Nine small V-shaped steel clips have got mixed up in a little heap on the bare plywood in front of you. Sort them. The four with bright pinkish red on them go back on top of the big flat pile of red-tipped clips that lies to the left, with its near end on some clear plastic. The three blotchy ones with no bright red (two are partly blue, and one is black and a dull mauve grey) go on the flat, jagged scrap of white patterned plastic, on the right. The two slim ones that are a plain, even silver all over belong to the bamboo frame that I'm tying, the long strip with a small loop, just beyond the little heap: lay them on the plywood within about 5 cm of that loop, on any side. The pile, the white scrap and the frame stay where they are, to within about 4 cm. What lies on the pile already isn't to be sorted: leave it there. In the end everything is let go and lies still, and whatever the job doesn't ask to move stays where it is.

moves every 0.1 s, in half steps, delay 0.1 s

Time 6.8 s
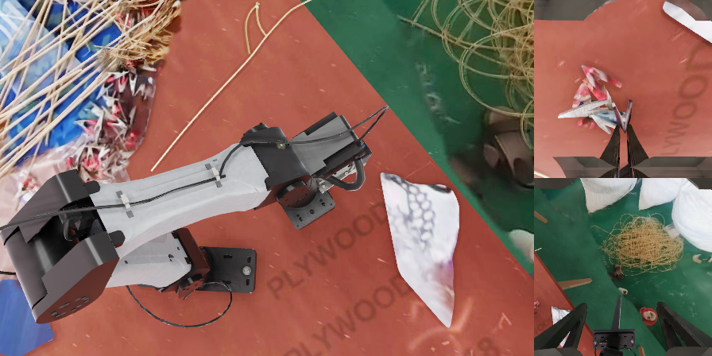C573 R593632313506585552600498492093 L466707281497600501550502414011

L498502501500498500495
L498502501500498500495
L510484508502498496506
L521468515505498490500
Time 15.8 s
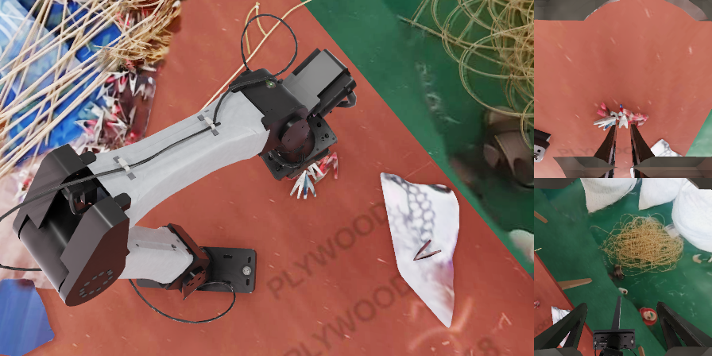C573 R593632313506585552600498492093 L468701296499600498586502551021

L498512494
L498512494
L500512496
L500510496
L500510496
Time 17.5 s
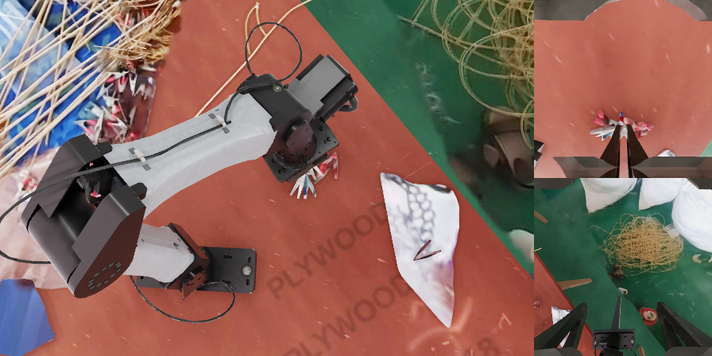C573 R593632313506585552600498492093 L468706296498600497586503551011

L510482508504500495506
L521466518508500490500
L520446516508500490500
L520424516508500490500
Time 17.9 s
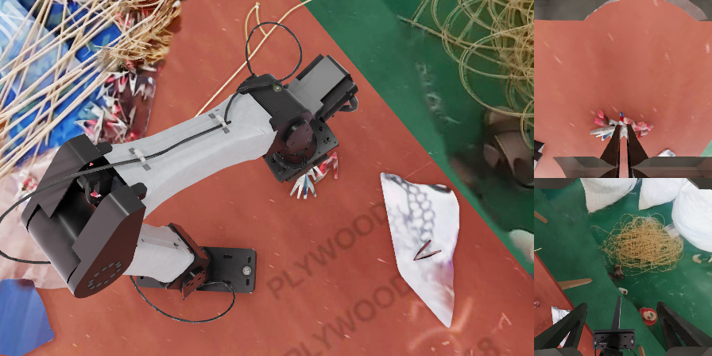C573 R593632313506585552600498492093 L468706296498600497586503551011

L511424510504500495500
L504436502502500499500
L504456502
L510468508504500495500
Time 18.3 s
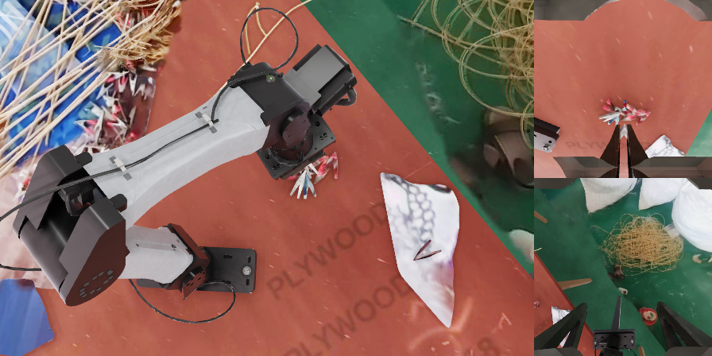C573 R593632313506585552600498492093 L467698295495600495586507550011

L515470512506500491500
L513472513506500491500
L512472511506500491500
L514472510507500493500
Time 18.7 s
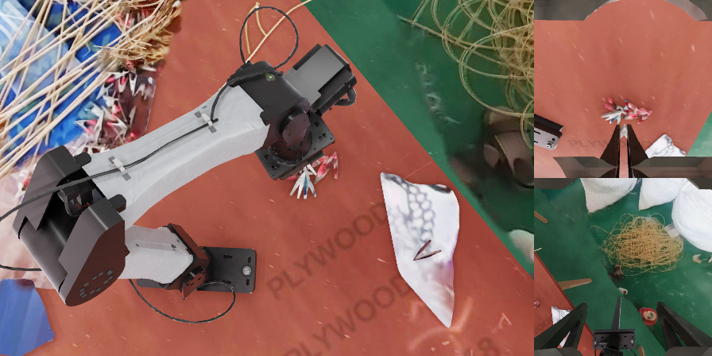C573 R593632313506585552600498492093 L467698295495600495586507550011

L513476509506500494500
L506488506
L501496502
hold
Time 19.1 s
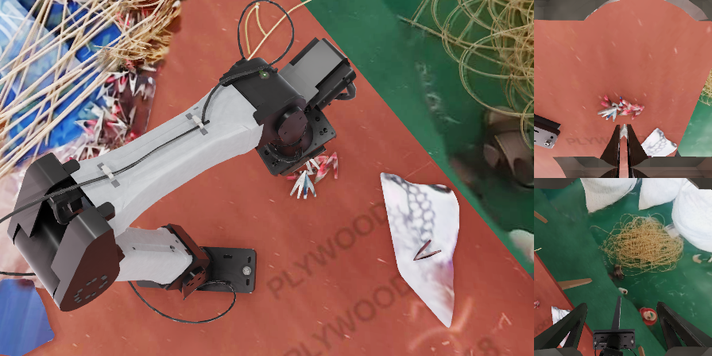C573 R593632313506585552600498492093 L469695296498600498586503550011

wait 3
L490504518498504501500
L479510537497508502500
L458510579495520503500
L439516610495530503500
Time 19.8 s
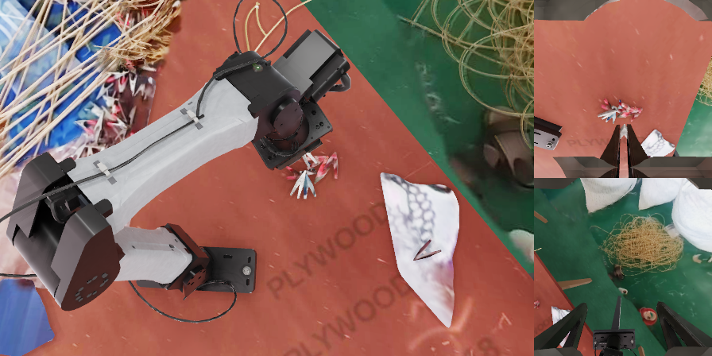C573 R593632313506585552600498492093 L467694300499600498587502550011

L427518632493542504500
L425518635494554502500
L425518640494560502500
L424520638494564502500
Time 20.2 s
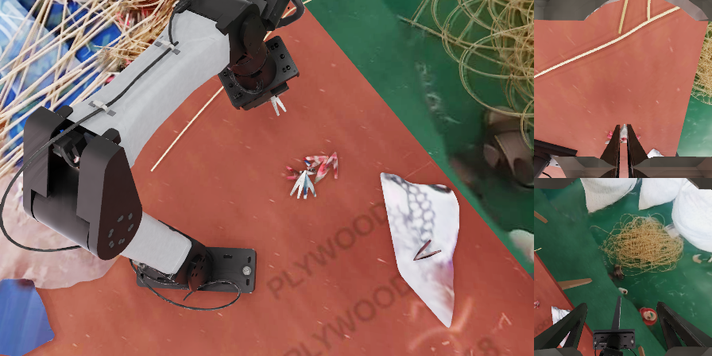C573 R593632313506585552600498492093 L455694323498600498592502539011

L424524638494564502500
L424528638494564502500
L430546625494558502500
L438562611496552500500
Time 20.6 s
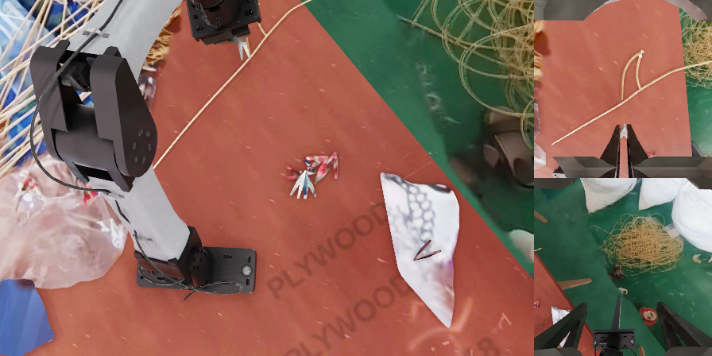C573 R593632313506585552600498492093 L443694348498600499599502515011

L455588560488542500500
L467606519484534501500
L482594495485524502500
L490576492491514501500
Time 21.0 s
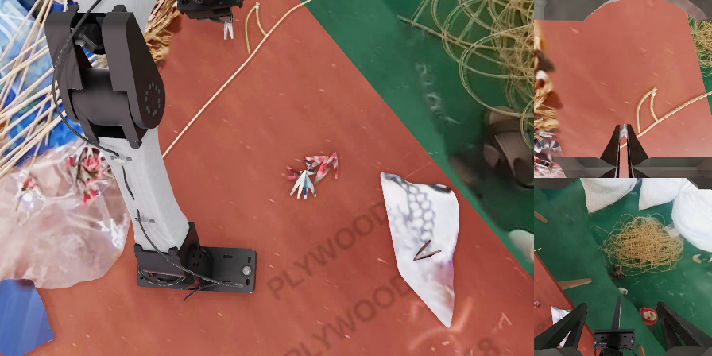C573 R593632313506585552600498492093 L436704359498600497600502496011

L495540496496508500500
L500516504500506500500
L500514504500504500516
L499516503500504500516
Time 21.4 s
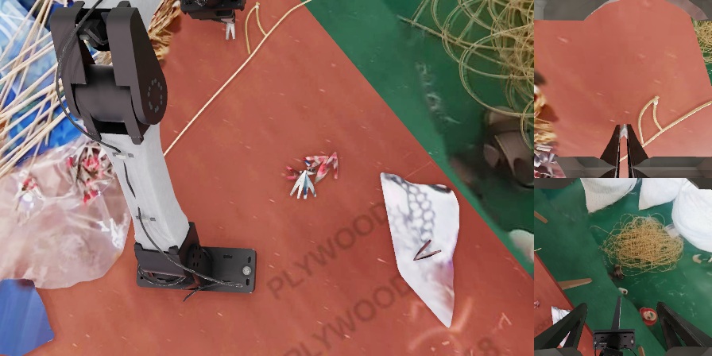C573 R593632313506585552600498492093 L436706360498600498600502492014

L499516503500502500509
L499516503
L500516500
L500516500
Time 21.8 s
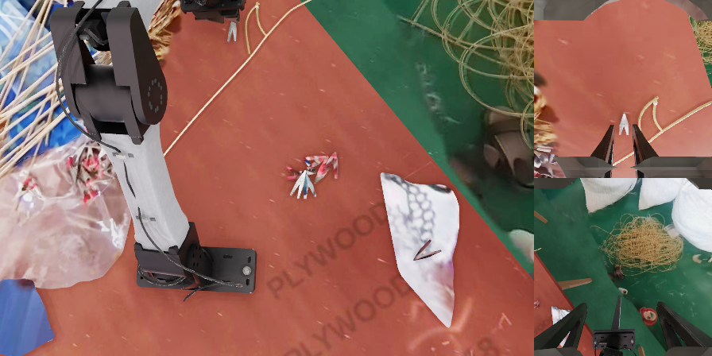C573 R593632313506585552600498492093 L436706361498600499600502491026

L499516498
L498516494
L498516494
L497514492
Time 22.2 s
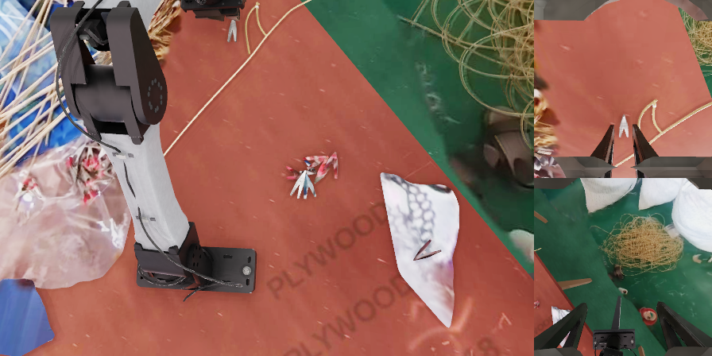C573 R593632313506585552600498492093 L436706362498600500600502491026

L499514491494500502500
L499514491
L498510494
L500504496
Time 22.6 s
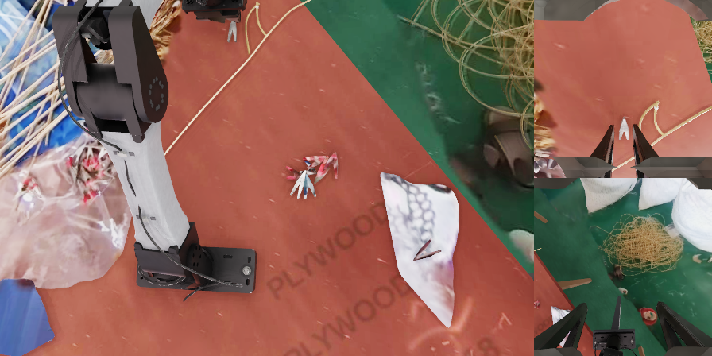C573 R593632313506585552600498492093 L436708361498600499600502491026

L500500496
hold
L501462509504500500500
L503424519511500498500
L524408482512508497500
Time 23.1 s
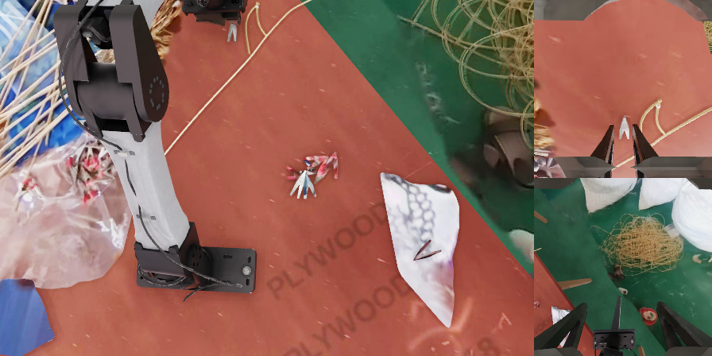C573 R593632313506585552600498492093 L436708360498600497600502491026

L544400443512516497500
L567414393511534498500
L588432373512550497500
L592456365511564495500
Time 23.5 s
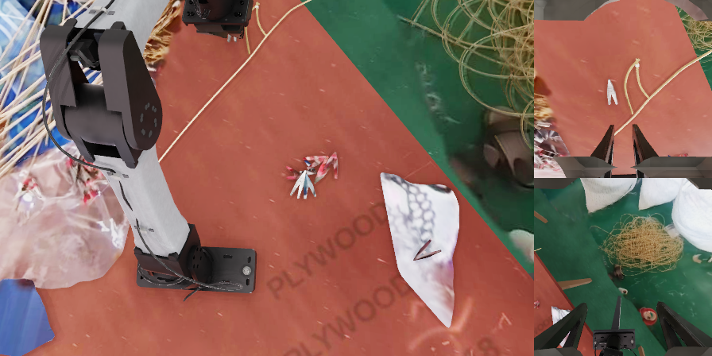C573 R593632313506585552600498492093 L440699350497600495599502484026

L588470366511572495500
L586474367508580495500
L586474367510584494500
L584478375509584492500
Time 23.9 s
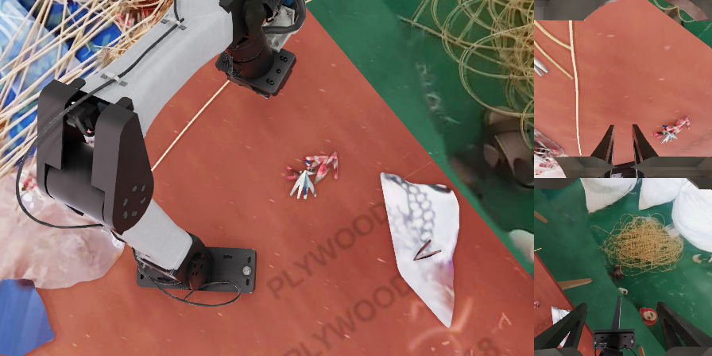C573 R593632313506585552600498492093 L456697321495600496583501444026

L580484380509584492500
L568496402509576492500
L557504421506570491500
L535512454505556492500
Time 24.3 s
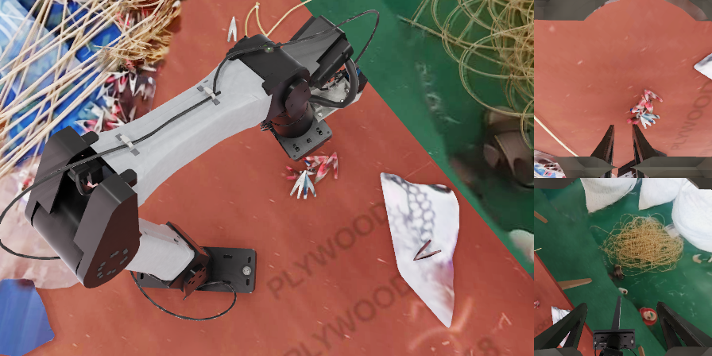C573 R593632313506585552600498492093 L467698301495600498550501414026

L522518474504546495500
L512508490504530495500
L510498496502518496500
L510494501501510494500
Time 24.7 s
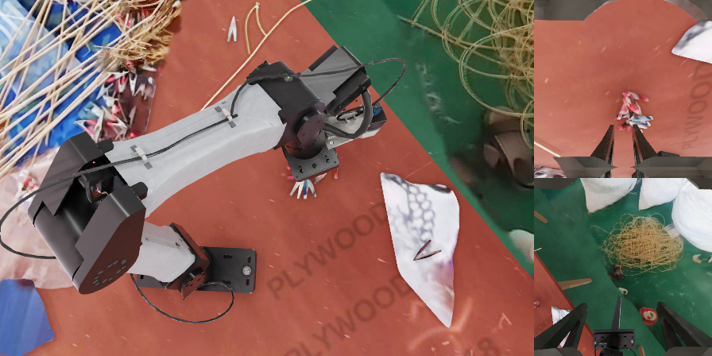C573 R593632313506585552600498492093 L470701296496600499531501405026

L510494501503506493500
L510492501503504493500
L510492501501504494500
L508492502
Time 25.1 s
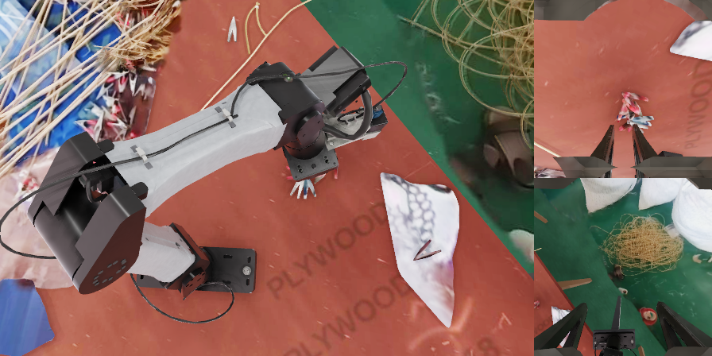C573 R593632313506585552600498492093 L470701297496600499528501404026

L508492502
L507492503
L507492503
L507492503
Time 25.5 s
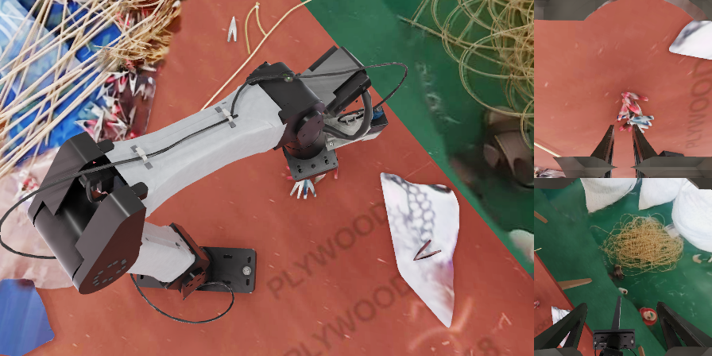C573 R593632313506585552600498492093 L470701297496600500527501404026

L507492503
L506494501
L506496501
L506496501
L503498501
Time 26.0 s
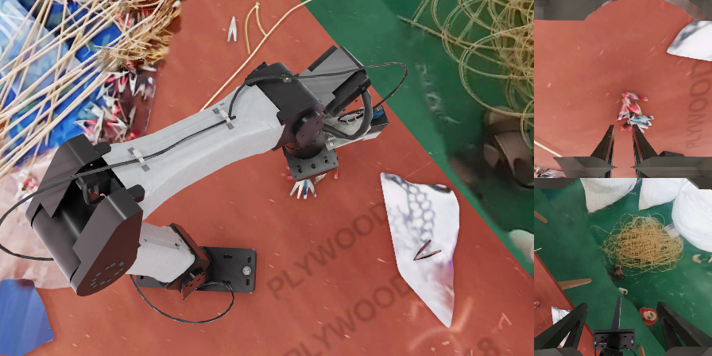C573 R593632313506585552600498492093 L470701297497600500527501404026

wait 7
L503510501
L503524501
L499532498
L488540489497500507500
L479540482493500512500
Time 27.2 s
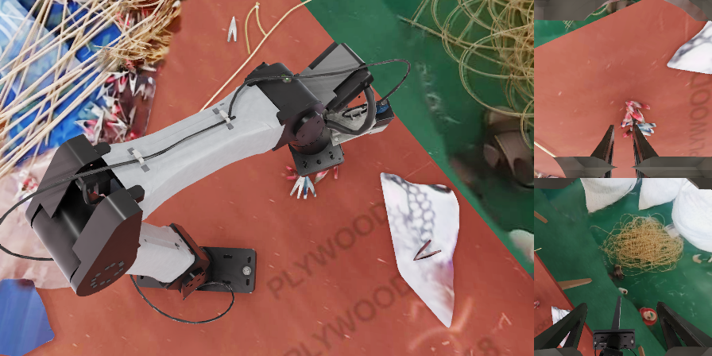C573 R593632313506585552600498492093 L474701299502600504527504404026

L474536478491500513500
L475532483491498513500
L475532483491498513500
L477532482491498513500
L475532483491498513500
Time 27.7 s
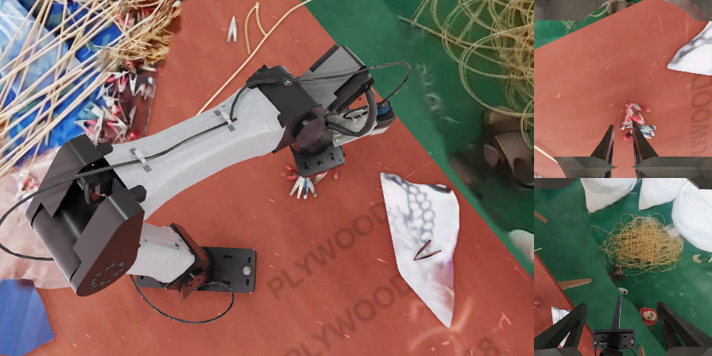C573 R593632313506585552600498492093 L474702299502600504526504404026

L479532485494500509500
L488526493497500507500
L493518497
L497514499
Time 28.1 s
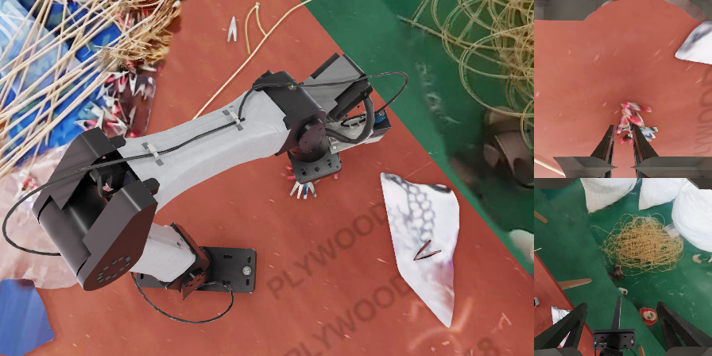C573 R593632313506585552600498492093 L471706297498600501526502404026

L496508498499500503495
L494506499499500503495
L494506499501498502492
L494506499501498502492
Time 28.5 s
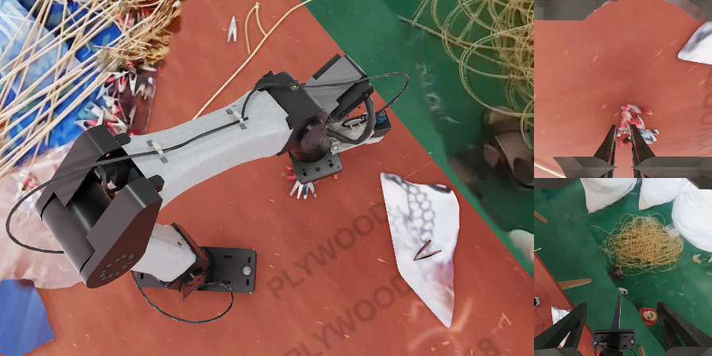C573 R593632313506585552600498492093 L471707297498600501526501404021

L494504499499500503492
L497502499499500503494
L497502499501500502495
L497502499501500502495
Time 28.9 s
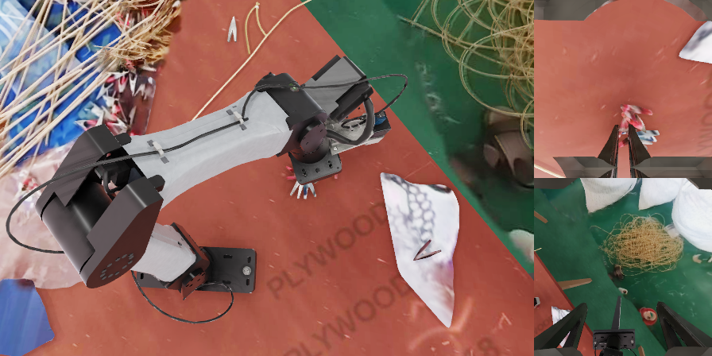C573 R593632313506585552600498492093 L471707297498600501526501404015

L508484509503500498506
L519466519506500491500
L520442516506500491500
L521418518508500490500
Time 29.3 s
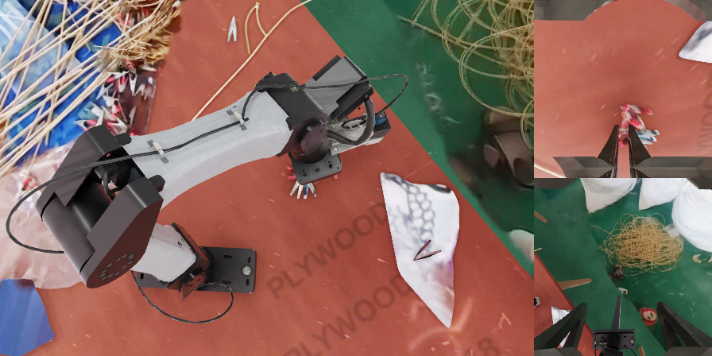C573 R593632313506585552600498492093 L471707297497600501526501404015

L512416511507500493500
L506424506504500495500
L506446506504500495500
L512462511506500491500
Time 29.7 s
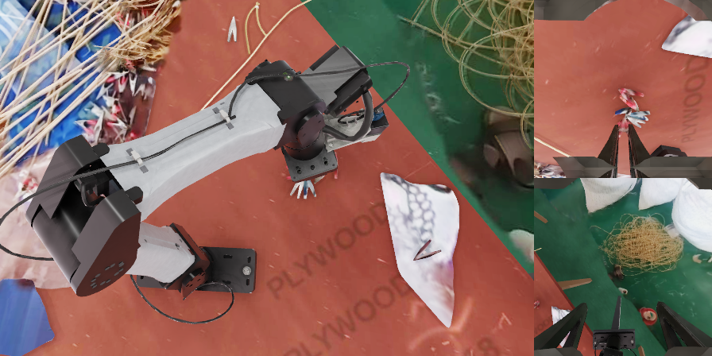C573 R593632313506585552600498492093 L469699295494600498526500404015

L517468515508500490500
L516468514508500490500
L517468515508500490500
L516468514508500490500
L515474512506500491500
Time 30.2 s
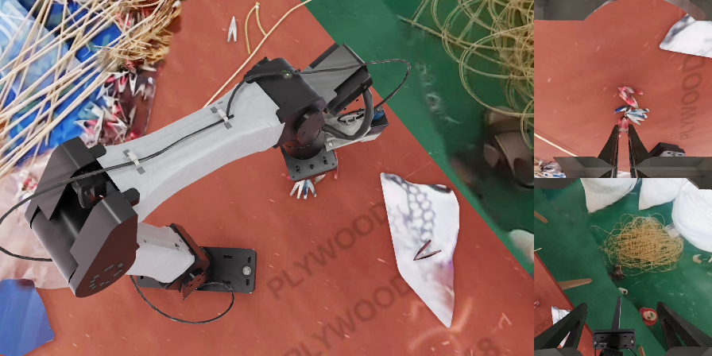C573 R593632313506585552600498492093 L470697296495600499526500404015

L507484507504500495500
L502496503
hold
hold
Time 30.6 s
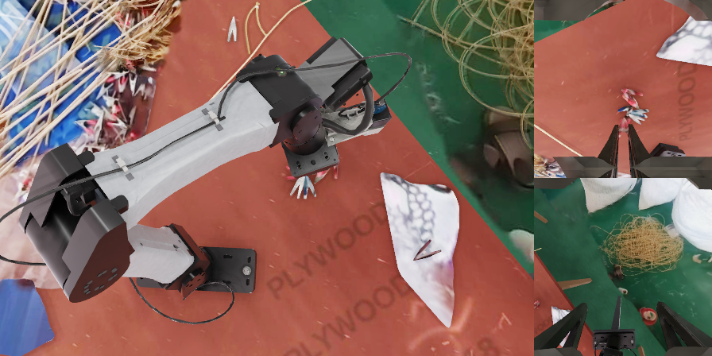C573 R593632313506585552600498492093 L471695297498600501526502404015

L469508500498494504500
L439514501494488506500
L389516509494480506500
L349518513493476504500
L331516513493474504500
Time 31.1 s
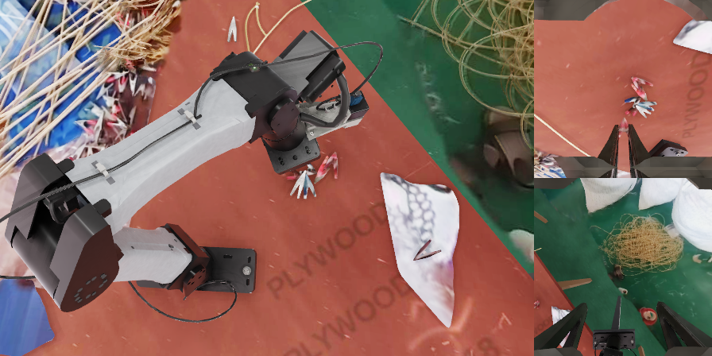C573 R593632313506585552600498492093 L461694299498600501536501407015

L330514509494476502500
L332516500494478502500
L332518493492478503500
L333514495493480500500
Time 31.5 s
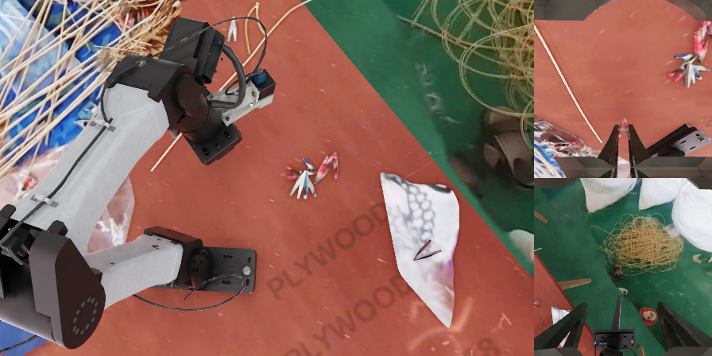C573 R593632313506585552600498492093 L433694304498600501558502418015

L332512498493480500500
L333514488494484499500
L334514485494486499500
L346524482495492496500
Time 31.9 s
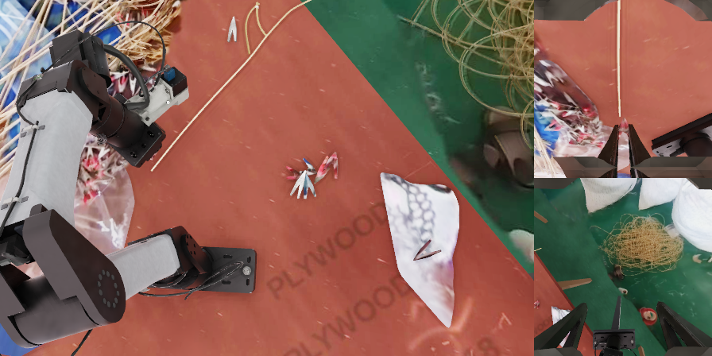C573 R593632313506585552600498492093 L404694303498600499575501434015

L358536481496494498500
L408564475494500494500
L451586467492504491500
L489578471491506489500
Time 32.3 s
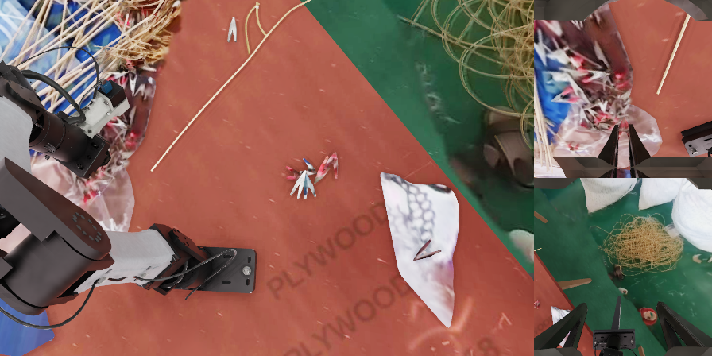C573 R593632313506585552600498492093 L383698301498600499581501442015

L513570468488506489500
L509536487496506493500
L498512504502506499500
L499508503502504499514
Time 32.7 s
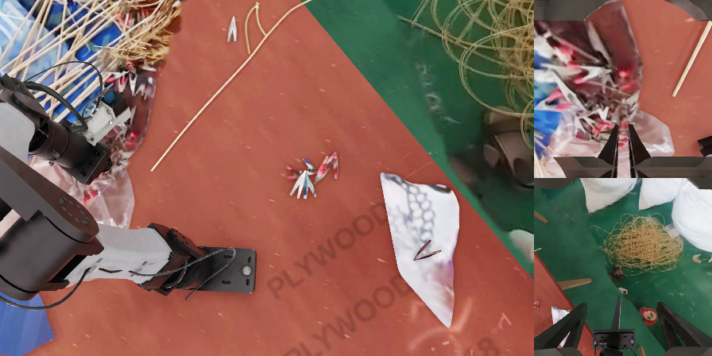C573 R593632313506585552600498492093 L379705300499600499580501440015

L499510503502502499511
L500510500499502498505
L502510499
L502508499
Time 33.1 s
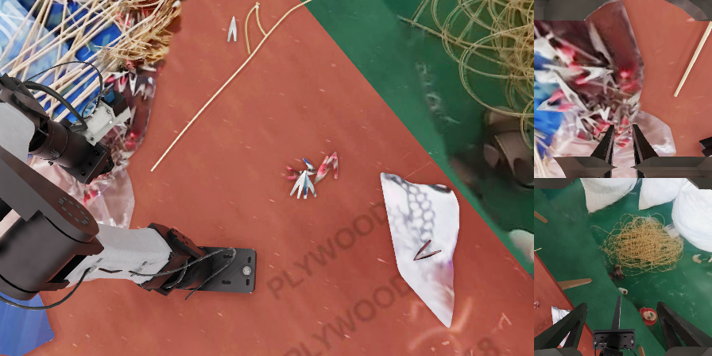C573 R593632313506585552600498492093 L379705300498600500579501439026

L502508499
L502508499
L502508499
L502508499
L502506499
L502504499
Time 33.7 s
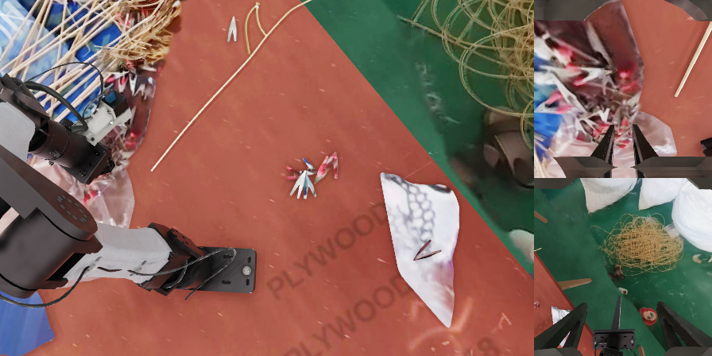C573 R593632313506585552600498492093 L379706300499600499579501439026

hold
L492468510505500504500
L484436520510500508500
L535424521509498506500
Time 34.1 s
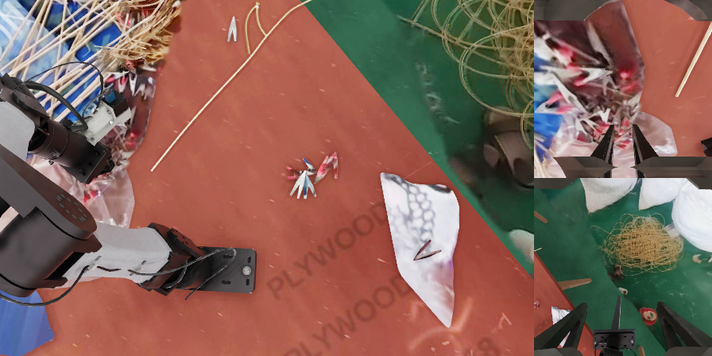C573 R593632313506585552600498492093 L379705301499600499579500439026

L589424517507496503500
L640448515504488500495
L656474514504476500495
L668496500501462497492
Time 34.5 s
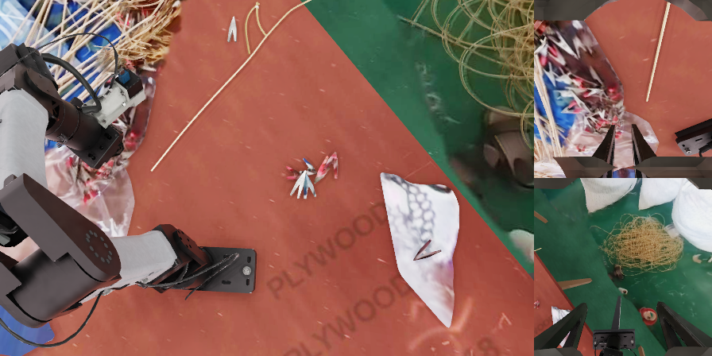C573 R593632313506585552600498492093 L393694305496600503576505435022

L671502489498452494492
L667500484498444494493
L665498480498438494500
L667498472498432494500
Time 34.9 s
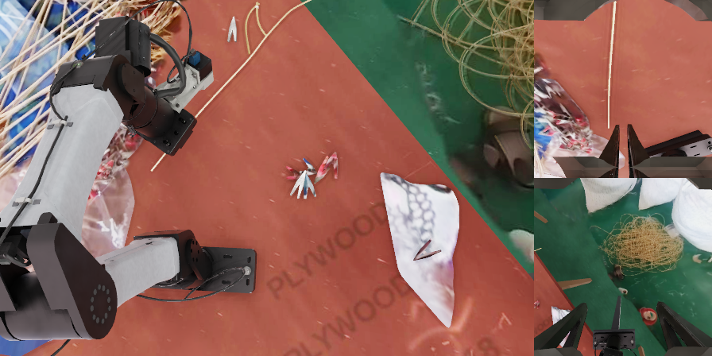C573 R593632313506585552600498492093 L422694307497600503580504441012

L667494467498430494500
L664494460497428495500
L665492457497428495500
L654496452497430495500
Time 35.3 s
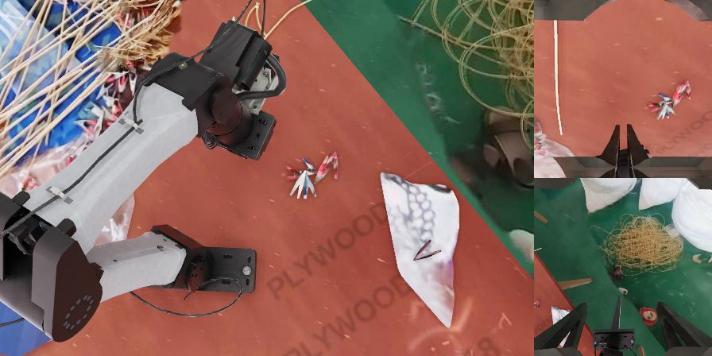C573 R593632313506585552600498492093 L451694301498600502590503457011

L646500450498432494500
L619510455500438496500
L596516460500444496500
L547528470497452502500
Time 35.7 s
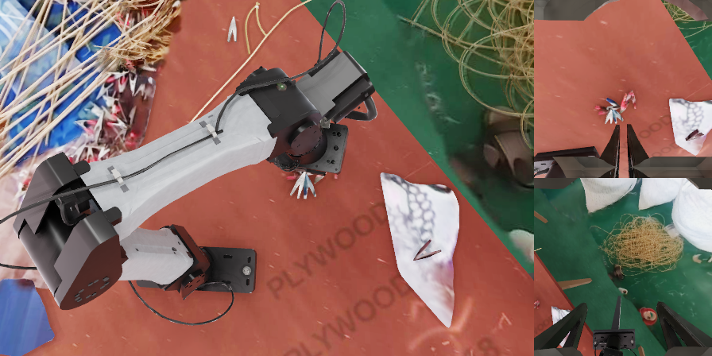C573 R593632313506585552600498492093 L475695293499600500598501479011

L513536475496460505500
L498524485498472504500
L491516487499482506500
L489512486497490507500
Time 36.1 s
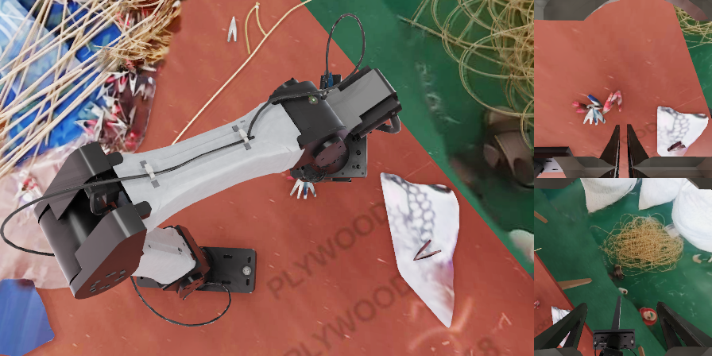C573 R593632313506585552600498492093 L480699290499600499600501494011

L488512489497494507500
L489510490499496506500
L489508490498496504500
L489508490
